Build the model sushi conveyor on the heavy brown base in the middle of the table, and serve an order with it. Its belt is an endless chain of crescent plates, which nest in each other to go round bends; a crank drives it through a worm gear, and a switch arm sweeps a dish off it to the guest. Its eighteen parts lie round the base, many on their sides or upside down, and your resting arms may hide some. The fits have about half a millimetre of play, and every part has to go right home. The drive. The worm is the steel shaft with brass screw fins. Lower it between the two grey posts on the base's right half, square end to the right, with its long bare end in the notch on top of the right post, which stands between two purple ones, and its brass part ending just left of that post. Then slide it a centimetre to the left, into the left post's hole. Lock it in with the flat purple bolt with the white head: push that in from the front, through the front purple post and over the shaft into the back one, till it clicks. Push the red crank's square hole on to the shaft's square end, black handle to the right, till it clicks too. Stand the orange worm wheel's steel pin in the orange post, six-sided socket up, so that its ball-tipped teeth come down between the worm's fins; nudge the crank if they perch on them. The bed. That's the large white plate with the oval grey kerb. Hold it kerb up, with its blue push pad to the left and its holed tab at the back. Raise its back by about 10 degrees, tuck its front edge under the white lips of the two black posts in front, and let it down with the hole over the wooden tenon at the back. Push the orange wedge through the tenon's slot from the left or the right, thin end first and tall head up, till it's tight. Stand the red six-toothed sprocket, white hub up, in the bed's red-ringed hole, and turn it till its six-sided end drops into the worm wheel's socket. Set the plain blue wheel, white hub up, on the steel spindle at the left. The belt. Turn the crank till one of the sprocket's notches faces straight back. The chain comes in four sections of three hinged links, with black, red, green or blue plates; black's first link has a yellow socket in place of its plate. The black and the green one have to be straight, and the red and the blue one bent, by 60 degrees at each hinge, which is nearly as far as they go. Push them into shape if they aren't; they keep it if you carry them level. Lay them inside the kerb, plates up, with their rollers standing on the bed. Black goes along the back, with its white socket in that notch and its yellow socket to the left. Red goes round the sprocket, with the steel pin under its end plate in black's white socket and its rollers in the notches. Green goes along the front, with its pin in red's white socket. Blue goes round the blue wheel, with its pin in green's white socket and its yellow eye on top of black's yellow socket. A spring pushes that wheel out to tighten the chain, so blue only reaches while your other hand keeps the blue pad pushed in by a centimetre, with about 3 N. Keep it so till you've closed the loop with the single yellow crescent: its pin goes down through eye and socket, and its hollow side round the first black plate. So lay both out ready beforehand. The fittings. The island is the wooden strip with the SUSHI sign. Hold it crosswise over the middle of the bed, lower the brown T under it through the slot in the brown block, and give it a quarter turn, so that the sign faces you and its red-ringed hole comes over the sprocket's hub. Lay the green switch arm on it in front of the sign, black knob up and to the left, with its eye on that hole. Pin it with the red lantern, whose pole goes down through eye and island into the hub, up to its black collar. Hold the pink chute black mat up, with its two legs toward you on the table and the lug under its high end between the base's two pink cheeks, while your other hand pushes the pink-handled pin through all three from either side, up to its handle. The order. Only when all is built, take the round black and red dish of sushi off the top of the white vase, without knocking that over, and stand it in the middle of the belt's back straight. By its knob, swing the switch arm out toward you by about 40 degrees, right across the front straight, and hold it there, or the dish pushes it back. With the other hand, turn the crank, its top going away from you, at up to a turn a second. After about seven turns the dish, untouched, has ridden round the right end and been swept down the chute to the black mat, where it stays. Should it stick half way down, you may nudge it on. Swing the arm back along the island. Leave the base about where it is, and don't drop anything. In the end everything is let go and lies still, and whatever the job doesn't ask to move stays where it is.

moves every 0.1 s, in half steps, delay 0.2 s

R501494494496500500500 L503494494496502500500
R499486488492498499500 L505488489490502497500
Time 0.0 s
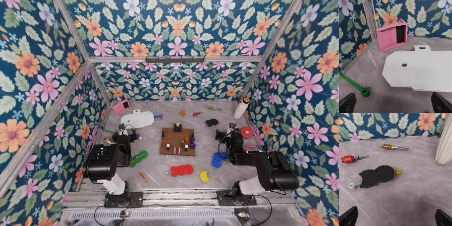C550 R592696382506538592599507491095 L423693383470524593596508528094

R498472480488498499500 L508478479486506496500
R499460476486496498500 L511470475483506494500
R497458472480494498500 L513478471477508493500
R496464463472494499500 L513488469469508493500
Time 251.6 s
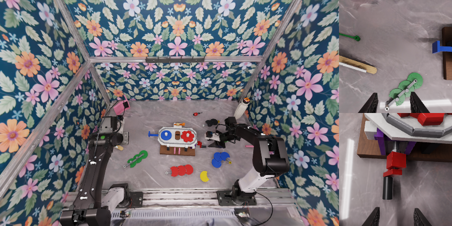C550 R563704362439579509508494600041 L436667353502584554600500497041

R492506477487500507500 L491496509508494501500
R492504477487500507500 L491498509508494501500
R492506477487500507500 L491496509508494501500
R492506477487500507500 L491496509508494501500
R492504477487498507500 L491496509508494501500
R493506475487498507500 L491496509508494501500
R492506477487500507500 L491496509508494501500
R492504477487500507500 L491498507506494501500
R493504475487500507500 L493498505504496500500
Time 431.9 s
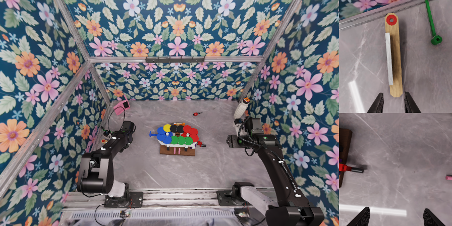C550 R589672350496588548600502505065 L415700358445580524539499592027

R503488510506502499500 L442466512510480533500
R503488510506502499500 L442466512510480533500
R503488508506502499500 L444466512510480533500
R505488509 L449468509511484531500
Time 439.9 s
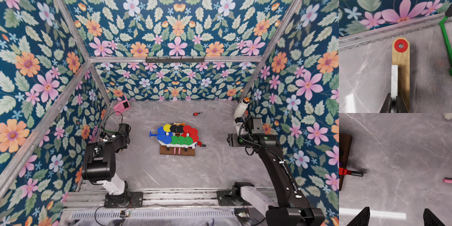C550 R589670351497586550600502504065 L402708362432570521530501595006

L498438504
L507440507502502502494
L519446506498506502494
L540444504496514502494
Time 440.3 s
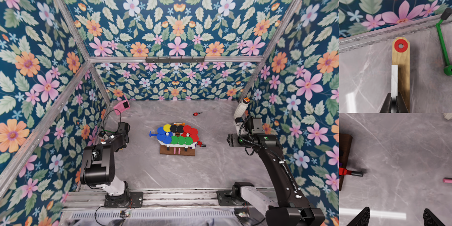C550 R589670351497586550600502504065 L402702361433571522531500595006

L557438508496520502494
L577428510496526500494
L587420510496530500494
L604418507492536497494
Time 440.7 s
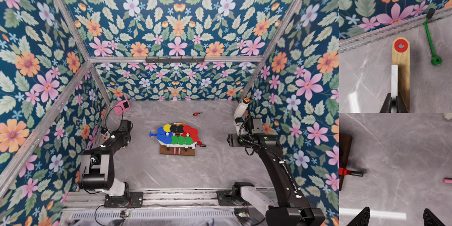C550 R589670351497586550600502504065 L411696363436572527541502591007

L614418504490538497494
L622420503488542497494
L625424499488542497494
L625432498488542497494
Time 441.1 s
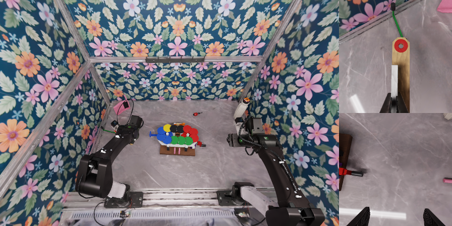C550 R589670351497586550600502504065 L431684367447575540562503579007

L627440500488544499494
L631454502486546500494
L632464504484548500494
L636472505484550500494
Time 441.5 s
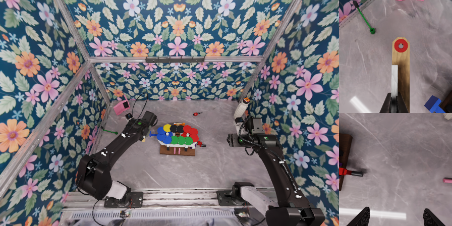C550 R589670351497586550600502504065 L454674368461578550580501560007

L638476507486550500494
L640484509486552500494
L644490512488554499494
L636496511488552499494
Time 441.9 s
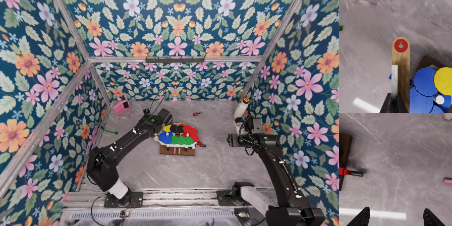C550 R589670351497586550600502504065 L477670370478582553593503536007

L632500510490550499494
L618504511492546497494
L607508512494542497494
L585516511496532498494
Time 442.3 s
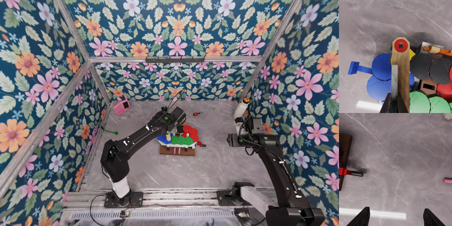C550 R589670351497586550600502504065 L498672371493585552599502510007

L571520512498526496494
L547520509502516496494
L531518509504510496494
L521512508504504498494
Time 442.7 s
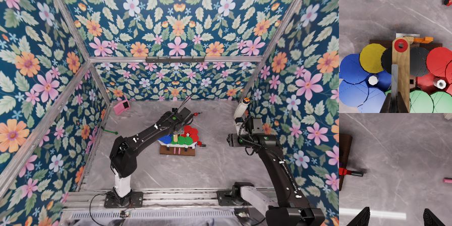C550 R589670351497586550600502504065 L508676372500587548600502496007

L515508506
L513502505
L513502505
L511502505
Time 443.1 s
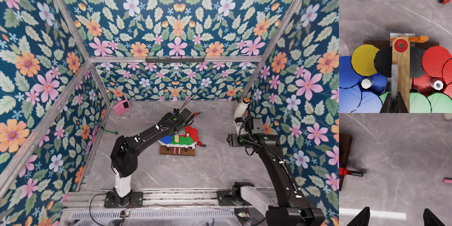C550 R589670351497586550600502504065 L509677372502587549600501495007

L511502505
L511502505
L511502505
L511502505
L511502505
L511502505
L511500505
L508496505
L506490505
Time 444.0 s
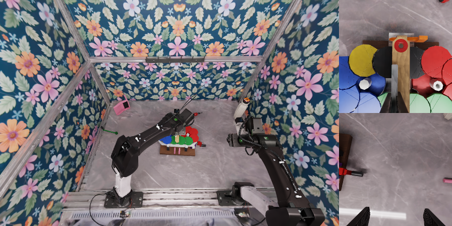C550 R589670351497586550600502504065 L510679372501587549600502494007

L503488506
L501488506
L504498504
L504510504
L504516504
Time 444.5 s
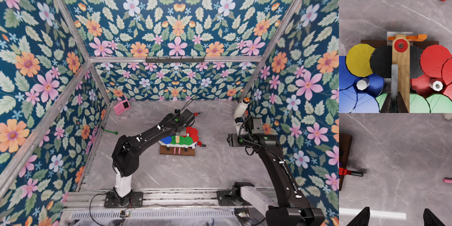C550 R589670351497586550600502504065 L510679372502587549600501494007

L500522500
L500514500
L500508502
L498504502
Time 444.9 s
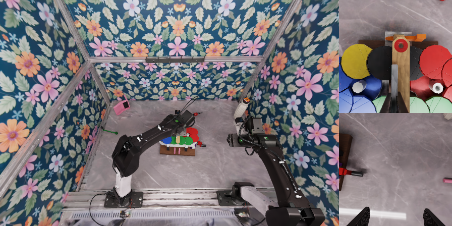C550 R589670351497586550600502504065 L511681372502587549600501494007

L496504502
L494504501
L494504499
L494504499
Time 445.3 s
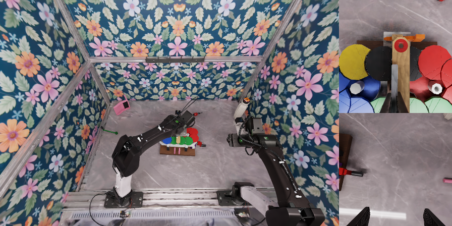C550 R589670351497586550600502504065 L511681373503587550600500494007

L494504499
L494504499
L494504499
L494502499
L496500502
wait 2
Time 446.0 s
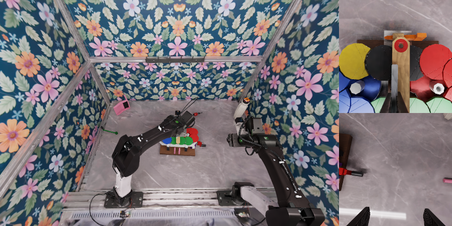C550 R589670351497586550600502504065 L511682372503587549600501494007

hold
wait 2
L498504502
L498508500
L498514500
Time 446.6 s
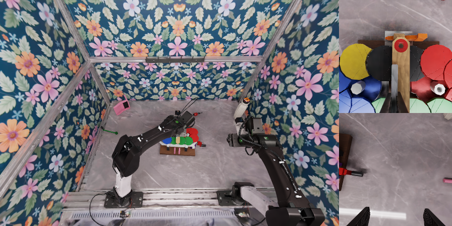C550 R589670351497586550600502504065 L511682373502587550600501494007

L500514500
L502514500
L500516500
L500510500
